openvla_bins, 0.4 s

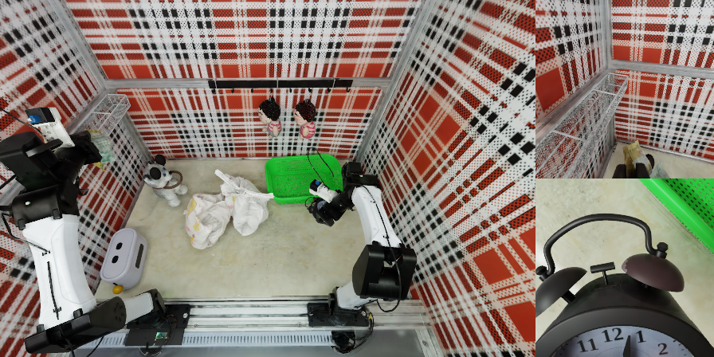R 217 126 822, -29 44 85, 66 -55 51, 87. L -489 -113 582, -24 -67 70, 97 -22 12, 11. Camera 887, 0 -64 -77

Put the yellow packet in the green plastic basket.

97 107 136 128 131 134 162 166 134 134 127 138 148 0
